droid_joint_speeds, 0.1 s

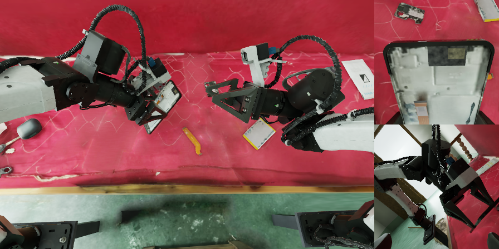R joints 33 102 40 73 -50 53, 285 -64 215, 12 99 12, 71 0 -70, 94. L joints -36 105 74 -25 27 18, 321 72 109, 13 -66 -74, -90 -39 19, 69. Camera 63 6 554, 41 -2 -91, -3 -100 1

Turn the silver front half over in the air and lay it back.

[0.00, 0.00, 0.00, 0.00, 0.00, 0.00, 0.00, 0.07, -0.07, -0.48, 1.22, 0.46, -1.08, 0.34]
